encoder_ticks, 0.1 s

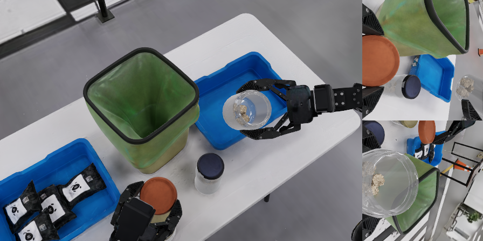R joints 12 -47 2 -140 -9 27 33, 420 -102 280, 59 71 -38, 79 -42 44, 85. L joints 17 37 3 -138 7 41 -48, 383 137 194, 47 -70 -54, -86 -49 -10, 85. Camera 168 220 953, 40 -26 -88, -55 -83 0
2179,1516,2071,451,1943,2360,2426,85,2241,2467,2087,478,2131,2516,1499,85

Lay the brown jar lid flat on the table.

2081,1534,2081,449,1899,2395,2453,44,2295,2472,2183,497,2149,2538,1480,44
